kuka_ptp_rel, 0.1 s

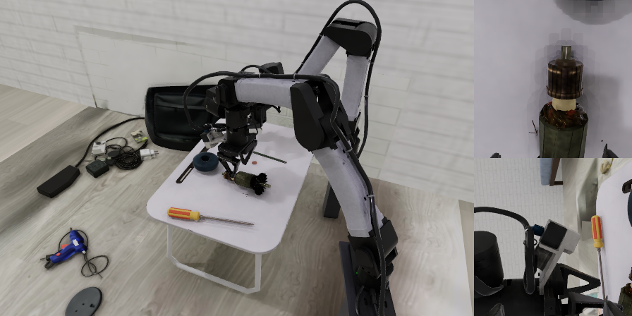R joints -20 93 29 44 -73 73, 345 -182 150, 57 81 -9, -7 -6 -100, 67. L joints -40 130 115 -78 1 -17, 330 -46 71, -4 3 -100, -39 -92 -1, 65. Camera 235 687 679, 11 -78 -61, -99 -14 0

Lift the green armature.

R: GRIP(67.3)
L: PTP_REL {A1 -0.35, A2 0.25, A3 0.23, A4 -0.22, A5 0.19, A6 0.16}
L: GRIP(65.6)
